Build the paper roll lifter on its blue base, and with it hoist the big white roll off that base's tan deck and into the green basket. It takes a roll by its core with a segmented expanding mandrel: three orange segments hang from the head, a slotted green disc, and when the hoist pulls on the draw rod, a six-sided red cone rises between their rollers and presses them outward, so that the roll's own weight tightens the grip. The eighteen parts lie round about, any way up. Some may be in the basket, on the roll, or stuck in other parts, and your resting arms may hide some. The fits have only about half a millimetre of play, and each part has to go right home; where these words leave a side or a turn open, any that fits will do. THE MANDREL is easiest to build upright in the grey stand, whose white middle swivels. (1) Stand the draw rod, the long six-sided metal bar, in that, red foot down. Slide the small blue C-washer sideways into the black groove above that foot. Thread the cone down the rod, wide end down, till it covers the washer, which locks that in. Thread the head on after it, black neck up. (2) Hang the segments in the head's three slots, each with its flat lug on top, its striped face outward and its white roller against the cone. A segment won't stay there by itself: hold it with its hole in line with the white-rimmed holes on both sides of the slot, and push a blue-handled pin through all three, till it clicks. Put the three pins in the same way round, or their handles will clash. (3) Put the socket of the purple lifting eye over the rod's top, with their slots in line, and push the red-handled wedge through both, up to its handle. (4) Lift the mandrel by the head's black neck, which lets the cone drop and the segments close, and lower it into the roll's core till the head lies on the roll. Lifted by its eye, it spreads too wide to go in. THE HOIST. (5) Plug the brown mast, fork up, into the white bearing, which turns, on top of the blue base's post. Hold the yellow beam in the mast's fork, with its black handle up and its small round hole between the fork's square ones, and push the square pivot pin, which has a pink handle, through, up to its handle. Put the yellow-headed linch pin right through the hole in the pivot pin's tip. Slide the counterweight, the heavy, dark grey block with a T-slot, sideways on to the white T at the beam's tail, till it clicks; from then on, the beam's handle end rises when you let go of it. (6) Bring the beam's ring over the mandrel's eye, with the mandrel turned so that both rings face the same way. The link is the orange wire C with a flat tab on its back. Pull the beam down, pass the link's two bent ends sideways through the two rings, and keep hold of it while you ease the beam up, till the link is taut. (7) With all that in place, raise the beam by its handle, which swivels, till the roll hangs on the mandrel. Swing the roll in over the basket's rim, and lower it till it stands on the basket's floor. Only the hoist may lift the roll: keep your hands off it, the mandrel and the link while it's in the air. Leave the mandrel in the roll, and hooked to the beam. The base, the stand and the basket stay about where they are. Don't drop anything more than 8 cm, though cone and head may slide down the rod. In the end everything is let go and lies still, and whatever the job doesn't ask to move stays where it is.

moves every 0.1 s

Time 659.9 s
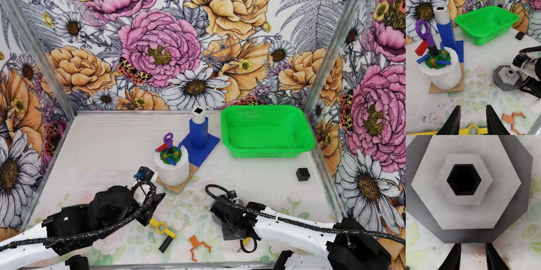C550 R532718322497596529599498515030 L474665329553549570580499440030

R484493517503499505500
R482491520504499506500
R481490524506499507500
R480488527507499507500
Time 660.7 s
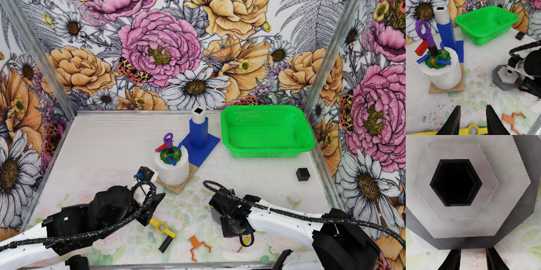C550 R533720323501598521598496517030 L474665329553549570580499440030

R477488534512501509500
R479490534511501508500
R480491534511502507500
R481490534512502508500
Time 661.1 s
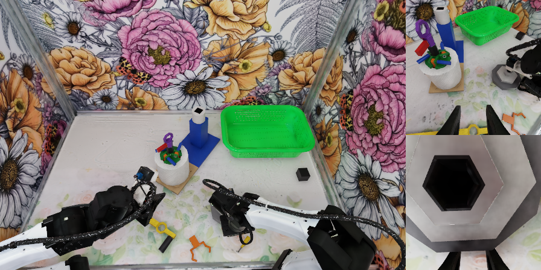C550 R533721324502598518598495518030 L474665329553549570580499440030

R481490532513502508500
R481490531513502508500
R481490531513503508500
R481490531513503508500
R481490531513503508500
R480490531513503508500
R481490531513503508500
R481490531513503508500
R480489533513502508500
R479489535513503508500
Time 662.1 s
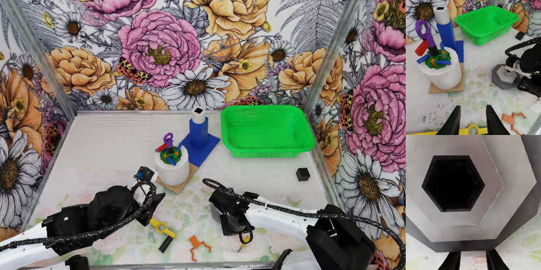C550 R533721324502598518598495518030 L474665329553549570580499440030

R478489537513503508500
R477488539514503508500
R477488539514502509500
R476488540514502509500
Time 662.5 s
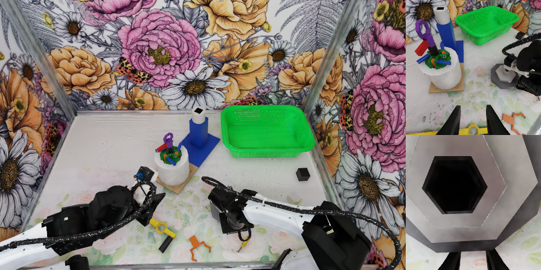C550 R533720325503599517598494518030 L474665329553549570580499440030

R476487541514502509500
R475487541515502509500
R475487539515502510500
R476487537515502510500
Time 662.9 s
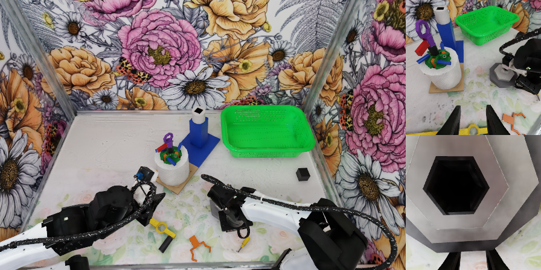C550 R533720327503599517598494518030 L474665329553549570580499440030

R476487536515502510500
R476487536515502510500
R476487536515502510500
R476487536515502510500
R476487536515502510500
R476487536515502510500
R476486537515502510500
R475485539515502510500
R475485540515502510500
R475484540515502510500
R475484539515502510500
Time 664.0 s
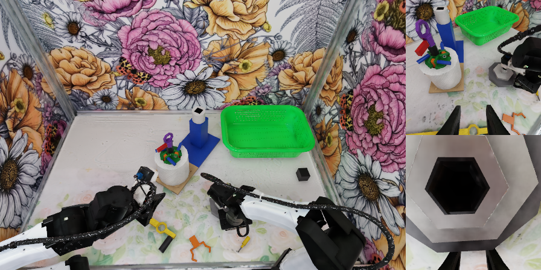C550 R532720328503599517598494518030 L474665329553549570580499440030

R475484538515502510500
R475484537515502510500
R476484536515502510500
R476484536515502510500
R476484536515502510500
R479485531515502510500
R481485526515502510500
R485486520515502510500
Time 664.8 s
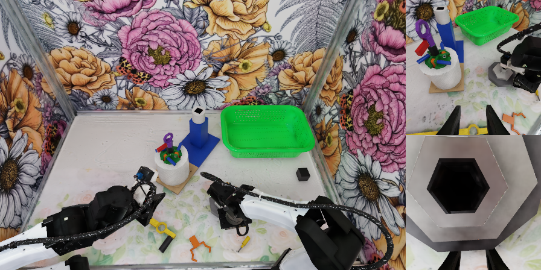C550 R532720329503599517598494517030 L474665329553549570580499440030

R489487514515502510500
R489487513514502509500
R492489509511502507500
R494492504508502505500
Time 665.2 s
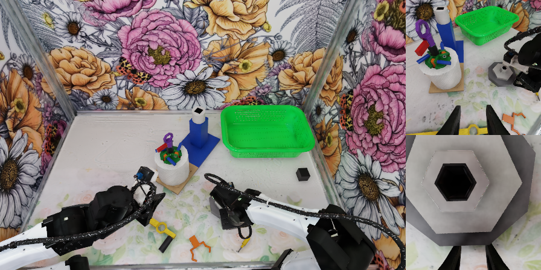C550 R532719329499597525599497516030 L474665329553549570580499440030

R496494501506502505500
R497495498505502505500
R498497496504501504500
R498497495503501504500
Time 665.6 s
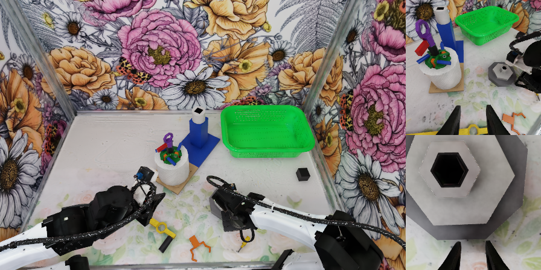C550 R533718328498596527599498516030 L474665329553549570580499440030

R498497495503501503500
R498497496502501503500
R498498497502501503500
R498498498501502503500
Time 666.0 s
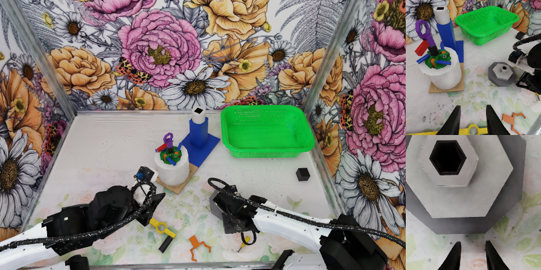C550 R534718327497596528599498516030 L474665329553549570580499440030

R497498499501501503500
R497498500501501502500
R497498500501501502500
R497498500501501502500
R497498500
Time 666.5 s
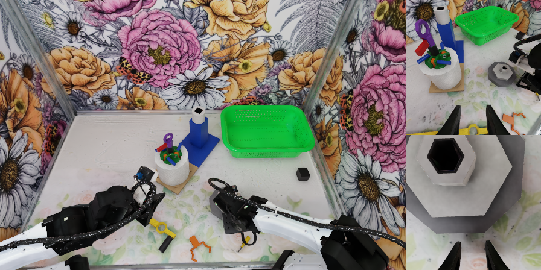C550 R533718327497596529599499515030 L474665329553549570580499440030

R497498500
R498499500
hold
hold
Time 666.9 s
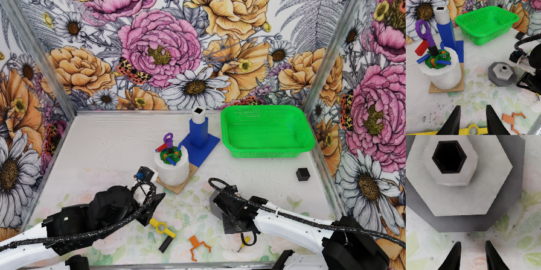C550 R533717327496596529599500515030 L474665329553549570580499440030

hold
R502491492497499500500
R504482484494498499500
R505475484493495499522
R503473488493492499522
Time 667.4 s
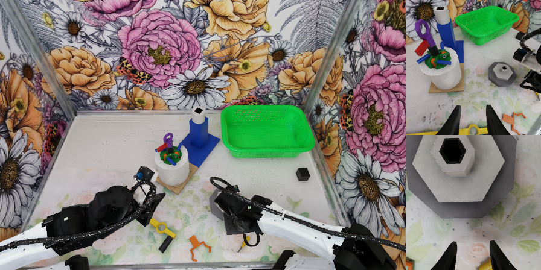C550 R534713324495596527599500517045 L474665329553549570580499440030

R506477493492489499511
R511482495490486498500
R516485497488483497500
R518487497487479498500
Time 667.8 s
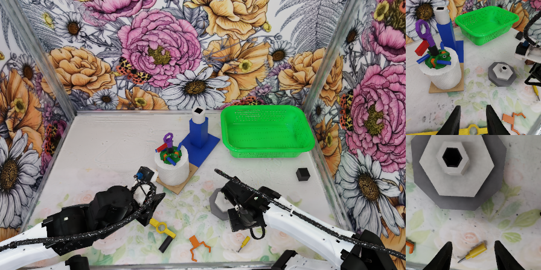C550 R537708325495597522597500523051 L474665329553549570580499440030

R520487498487476500500
R522488499487474502500
R523487501488472504500
R523487503490471507500
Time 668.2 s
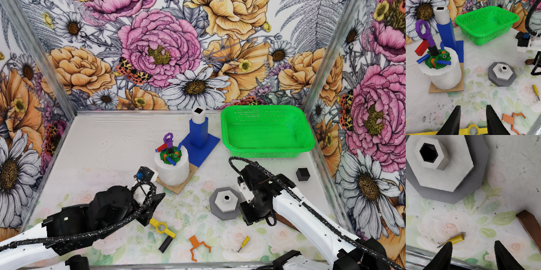C550 R548704328493599511592502540051 L474665329553549570580499440030

R523488503493471509500
R522488503495470512500
R521490502499470514500
R520491503501470515500
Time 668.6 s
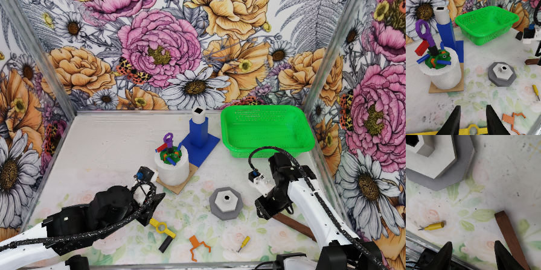C550 R559701331484599506583510556051 L474665329553549570580499440030

R520493502505471516500
R520494503508471516500
R521499502512473516500
R520503500515474516500
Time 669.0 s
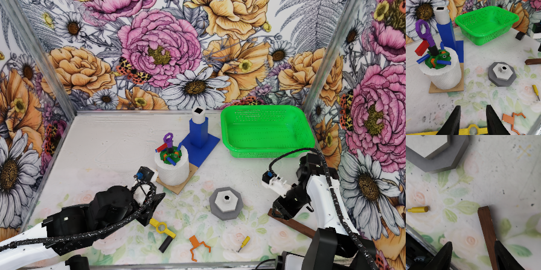C550 R569701333474596508572513569051 L474665329553549570580499440030

R521504498517476514500
R521506497519478512500
R520505496519481509500
R518505497519484507500
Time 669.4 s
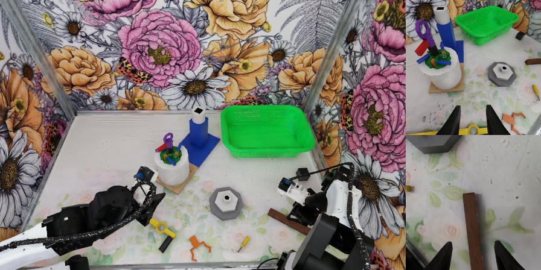C550 R581704331466592519560505580051 L474665329553549570580499440030

R507502499514487506500
R504504499510491505500
R503504499508494505500
R504506498506498505500
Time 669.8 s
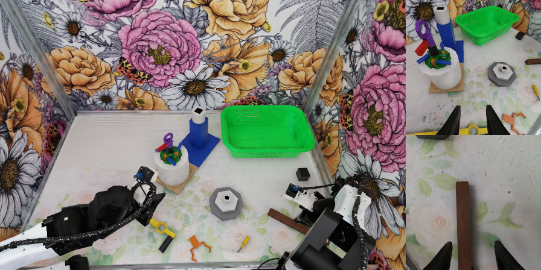C550 R587706331466590526555497584051 L474665329553549570580499440030

R501504498504499505500
R493504498503497507500
R487503498501497508500
R484504496500497509500
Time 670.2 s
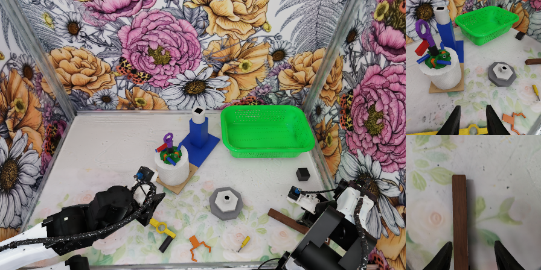C550 R588707330466590527554495584051 L474665329553549570580499440030

R483504496499498509500
R482504496499498509500
R482503496499498510500
R483502497499498509500
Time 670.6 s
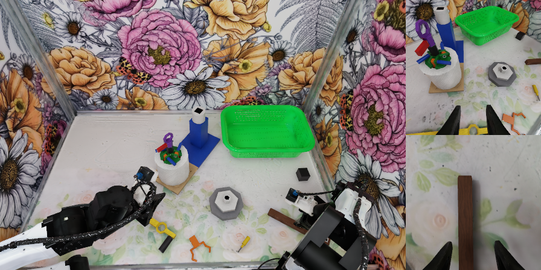C550 R587709329465590526553497585051 L474665329553549570580499440030

R486500498500498509500
R487499498500499508500
R488499498500499508500
R488499498500499508500
R488499498500499508500
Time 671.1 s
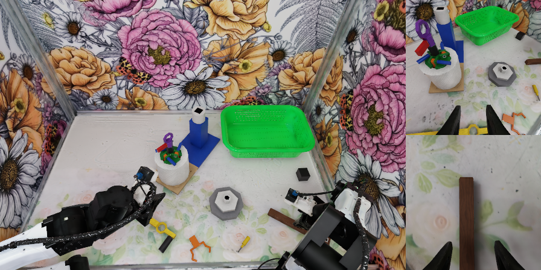C550 R586709329463589525552497585051 L474665329553549570580499440030

R489499498500499507500
R491499498500499506500
R494498498500500504500
R497499498
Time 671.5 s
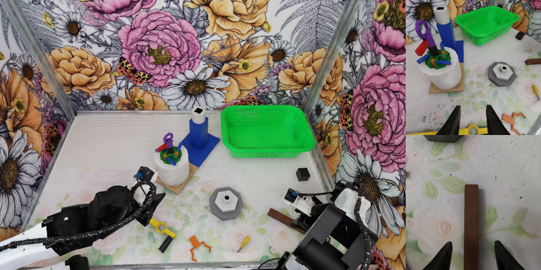C550 R583709329458587525551500586051 L474665329553549570580499440030

hold
hold
hold
hold
R506508509503502496500
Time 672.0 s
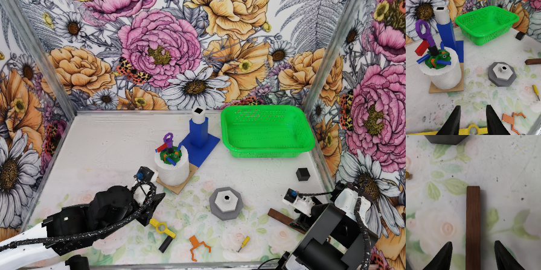C550 R583709329457587525551501586051 L474665329553549570580499440030

R510515517505503493500
R511514518505503493500
R505515516504503495500
R500515512502503497500
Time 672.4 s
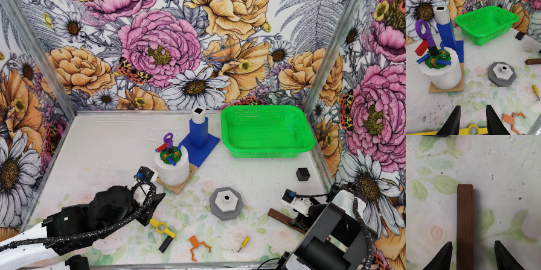C550 R583713331460587528552497585051 L474665329553549570580499440030

R495516508500502499500
R499511507
R501508507501502499500
R500507506501502499500
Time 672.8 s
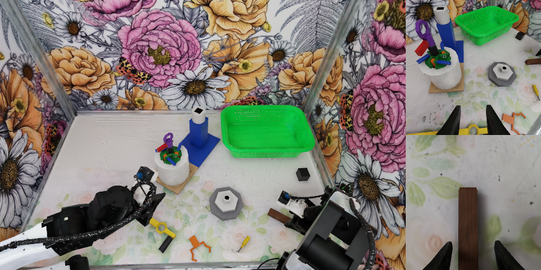C550 R581717331459587527552498585051 L474665329553549570580499440030

R497507504500501500500
R496507504
R498505505
R498504504500500500500
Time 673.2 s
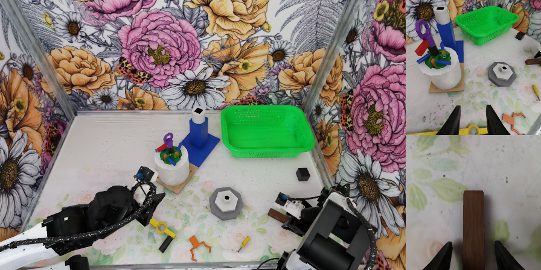C550 R579719331458587525552500586051 L474665329553549570580499440030

R498504503
R498504503500500500500
R500502503
R501501505
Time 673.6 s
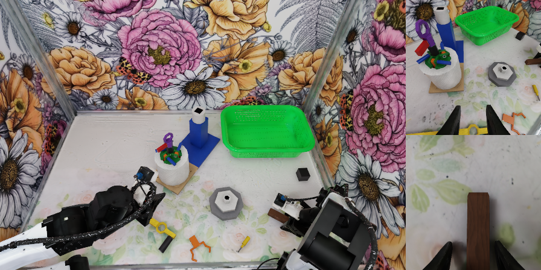C550 R578720330457587524551502586051 L474665329553549570580499440030

R502500505
R502500505
R502500505
R502500504
R502500503
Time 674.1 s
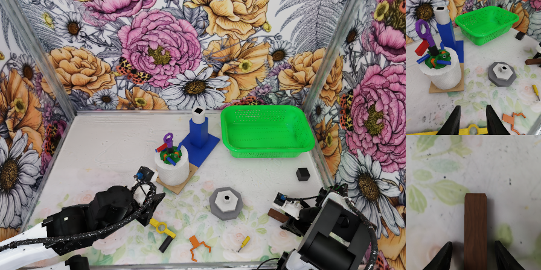C550 R578720331458587524551501586051 L474665329553549570580499440030

R501500502
hold
hold
R500500500500500500460
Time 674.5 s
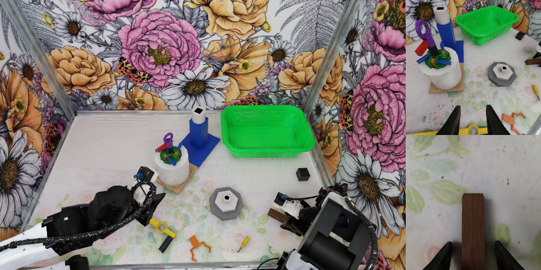C550 R578720331458587525552500586042 L474665329553549570580499440030

R500500500500500500460
R500500500500500500468
R500500500500500500479
R500500500500500500479
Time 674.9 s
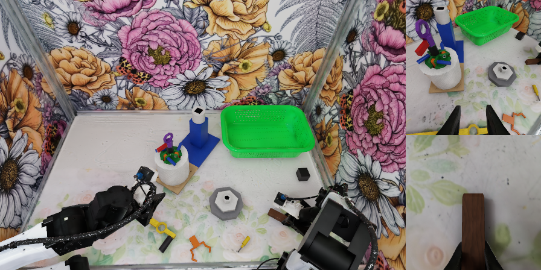C550 R578720331458587525552501586022 L474665329553549570580499440030

R500500500500500500479
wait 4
R498490498498500501490
R496480495497500503490 L500501500
R496475497497500503490
R498473500499501501490
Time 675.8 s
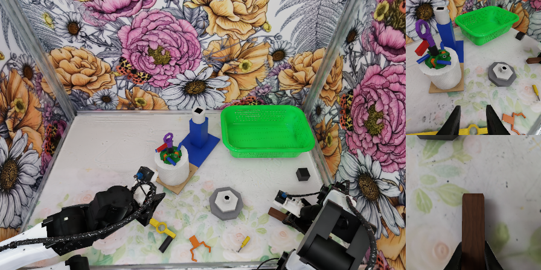C550 R578717331457587523552503586022 L474665329553549570580499440030

R498475503500503502490
R497476506501505503490
R496478510500507505490
R494480512500508506490
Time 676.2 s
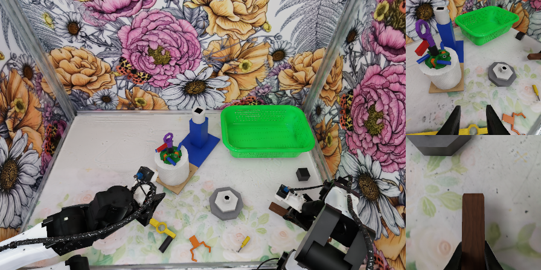C550 R577711333456586525555504583022 L474665329553549570580499440030

R492480515499509508490
R491480517498511509490
R488478520497513511490 L505492503504501497500
R485478522495515514490 L510483505507502495500
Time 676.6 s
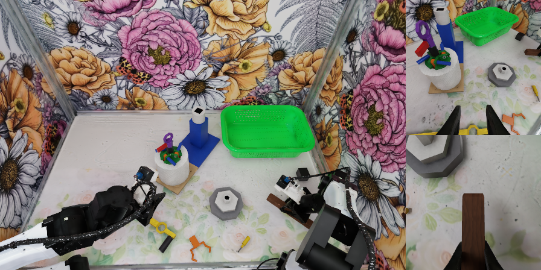C550 R575707338452583528561509579022 L475665330553548570580499440030

R482477524493517517490 L518478508512504495500
R479475526492518518490 L524475510516506496500
R477473527490518519490 L530478511520508500500
R475471527489518520490 L533481511522509502500
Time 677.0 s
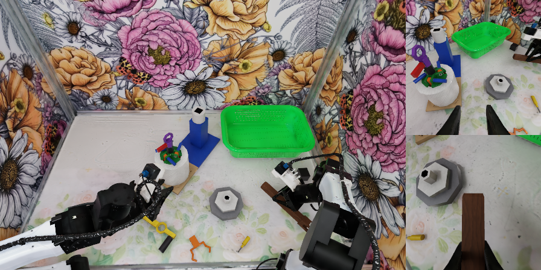C550 R567700345443577528569527567022 L482660333559537572576505435030

R473471525487518521490 L534484510524510505500
R472471523486517521490 L534483510526510506500
R471471521485516521490 L533483508528509506500
R470471521484515521490 L532484507528509506500
